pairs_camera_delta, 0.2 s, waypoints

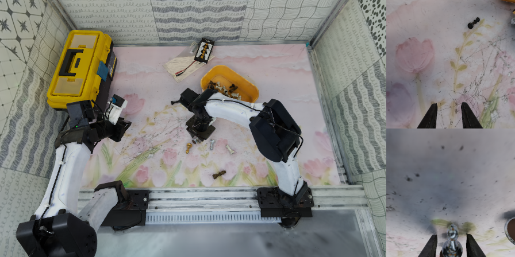R 17 39 865, -14 55 82, 78 57 -25, 32. L -254 -23 772, 33 -23 92, 87 45 -20, 27. Camera 838, -2 -36 -93

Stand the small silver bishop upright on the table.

R: position x=+0 y=+0 z=+0 grip=-32 | L: position x=+0 y=+0 z=+0 rotation rx=+0.0 ry=-0.1 rz=+0.0 grip=+1
